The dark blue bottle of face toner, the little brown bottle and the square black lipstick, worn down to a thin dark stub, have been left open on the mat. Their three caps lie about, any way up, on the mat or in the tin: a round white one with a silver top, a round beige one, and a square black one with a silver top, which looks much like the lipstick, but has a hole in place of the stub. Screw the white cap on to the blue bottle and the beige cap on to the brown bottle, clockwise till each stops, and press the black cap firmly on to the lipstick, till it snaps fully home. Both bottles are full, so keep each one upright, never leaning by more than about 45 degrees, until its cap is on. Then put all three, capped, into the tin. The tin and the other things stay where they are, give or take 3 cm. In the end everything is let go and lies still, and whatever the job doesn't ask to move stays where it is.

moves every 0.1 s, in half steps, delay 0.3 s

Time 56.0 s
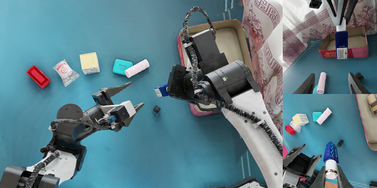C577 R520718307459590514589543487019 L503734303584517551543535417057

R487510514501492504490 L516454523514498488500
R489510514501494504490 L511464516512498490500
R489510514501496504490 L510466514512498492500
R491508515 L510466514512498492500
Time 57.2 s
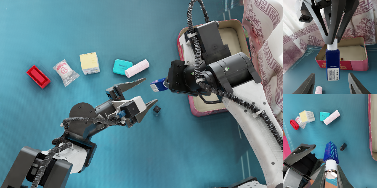C577 R518719310454588512588547497018 L508728306586508550545535418057

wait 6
L505500507502496500500
L510500514502494498500
L521500516504494499500
L527496517504494499500
L526492515507494497500
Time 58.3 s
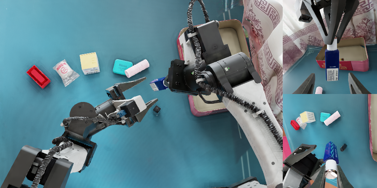C577 R518719310454588513588547497018 L509729307586509551545535418057

L521490516507494497500
L516494513505496497500
L514492511
L509492506
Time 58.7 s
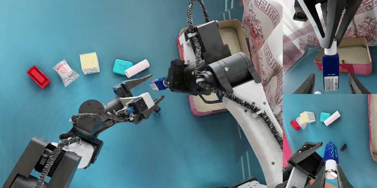C577 R518719310454588513588547497018 L513730309585509552546535419057

L506492501
L502492500
L502492498
L502492498502498498492
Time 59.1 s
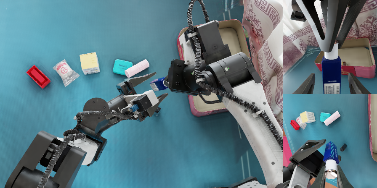C577 R518719310454588513588547497018 L515730311585508553547536419057

L502492498502498498492
L502494498502500498484
L500494500502500498484
L500496500502500498484
